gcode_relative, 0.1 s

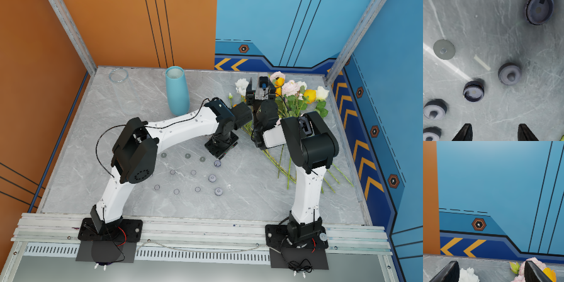R 521 -188 182, 99 0 16, -2 -99 11, 59. L 268 -55 73, 7 -8 -99, 71 -70 11, 41. Camera -139 -12 837, 51 0 -86, 3 -100 2

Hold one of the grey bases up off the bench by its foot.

T1 G91 G1 X0.3 Y-0.5 Z0.1 A0.0 B0.0 C0.0 S59.7
T2 G91 G1 X0.1 Y0.1 Z-0.8 A0.0 B0.0 C0.0 S42.3
